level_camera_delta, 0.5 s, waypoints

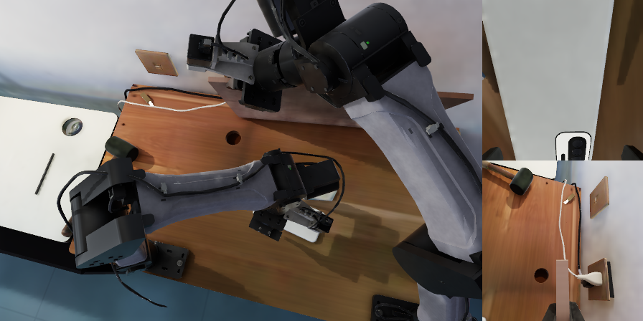R -57 402 278, -64 70 32, 15 -30 94, 9. L 8 672 112, -2 100 -2, -43 -3 -90, 91. Camera 712, -10 94 33, 99 11 0

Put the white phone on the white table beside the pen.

R500500500500500500497 L510499500502501498501
